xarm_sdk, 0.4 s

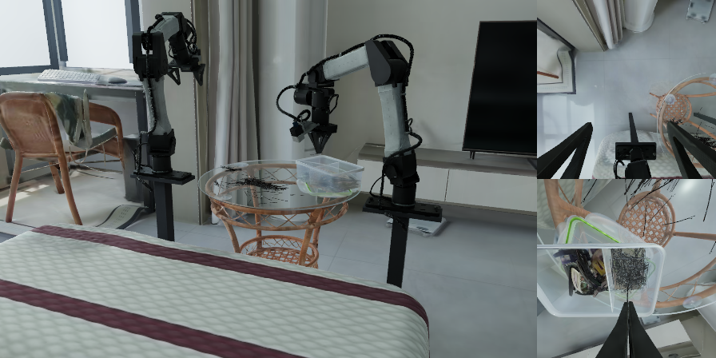R 157 -109 113, 1 0 -100, 54 84 0, 1. L 273 446 300, 44 -1 -90, 1 -100 1, 94. Camera -1223 -476 447, 89 35 -29, 37 -93 1
right.set_servo_cartesian([157.3, -109.2, 112.5, -180.0, 0.4, 147.1])
right.set_gripper_position(10)
left.set_servo_cartesian([273.0, 445.5, 299.9, 179.1, -26.1, 1.0])
left.set_gripper_position(850)

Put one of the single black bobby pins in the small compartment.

right.set_servo_cartesian([156.4, -110.2, 71.1, -179.8, 0.5, 145.6])
right.set_gripper_position(0)
left.set_servo_cartesian([273.0, 445.5, 300.0, 179.1, -26.1, 1.0])
